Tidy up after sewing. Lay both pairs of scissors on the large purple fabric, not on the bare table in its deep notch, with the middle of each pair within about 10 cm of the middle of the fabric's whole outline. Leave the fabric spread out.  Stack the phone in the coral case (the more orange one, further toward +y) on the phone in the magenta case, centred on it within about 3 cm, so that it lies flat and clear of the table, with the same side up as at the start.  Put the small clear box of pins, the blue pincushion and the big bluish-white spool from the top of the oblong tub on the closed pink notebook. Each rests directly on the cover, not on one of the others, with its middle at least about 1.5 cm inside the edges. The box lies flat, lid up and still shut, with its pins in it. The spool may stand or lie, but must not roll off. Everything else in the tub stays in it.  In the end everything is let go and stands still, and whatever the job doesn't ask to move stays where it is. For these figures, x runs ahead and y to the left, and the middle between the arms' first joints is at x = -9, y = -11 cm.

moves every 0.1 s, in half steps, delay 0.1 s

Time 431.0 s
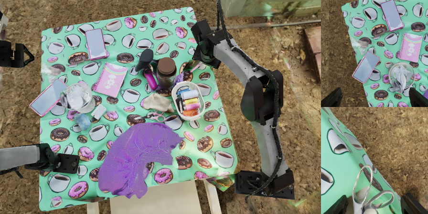C571 R551700377517593533590499456074 L392630338506590544600498491093

R505510506
R502510502
R500510498
R500510496
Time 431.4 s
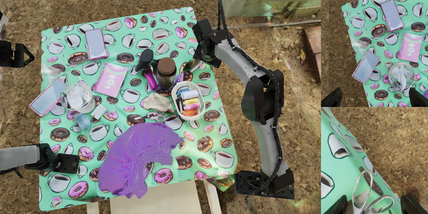C571 R552700378516593534590500456074 L392630338506590544600498491093

R500510496
R499510494
R499508494
R499508494
R499508494
R499508494
R499508494
R500508496496500500494
R500508496496500500494
R500506496498500500487
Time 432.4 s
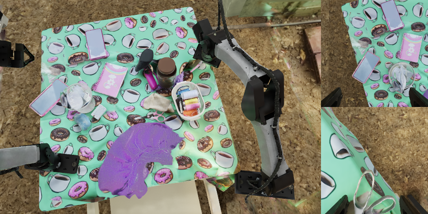C571 R551700379515593534590501457069 L392630338506590544600498491093

R504506496498500498487
R505506493496500496487
R509506491495500494487
R509504491495502494487
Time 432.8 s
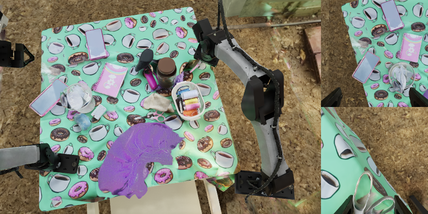C571 R551700379513593535590503457055 L392630338506590544600498491093

R509504491495502494487
R509504491495500494494
R509504491496500496494
R509488491496502496494
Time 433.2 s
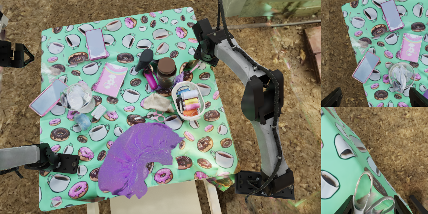C571 R551700379513593534590503457055 L392630338506590544600498491093

R507470491496502496504
R507456493
R504444498
R498444504
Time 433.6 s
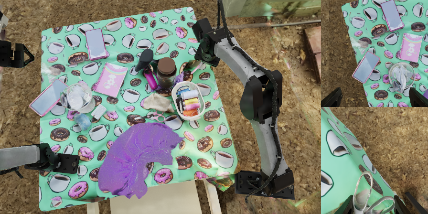C571 R553699376518594528590496457055 L392630338506590544600498491093

R493446513511500505500
R488448523517500506500
R487450529519500508500
R487450529519500508500
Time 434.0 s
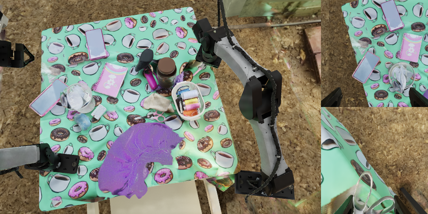C571 R554699374520595525590493457055 L392630338506590544600498491093

R485450530519500510500
R485450530519500510500
R487452527517500508500
R486452525517500508500
R488456521515500509500
R491466515511500507500
R495476507506500503500
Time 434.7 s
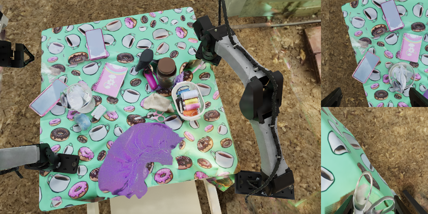C571 R552695377517594531590498457055 L392630338506590544600498491093

R496490502
hold
R500504498
R500508496
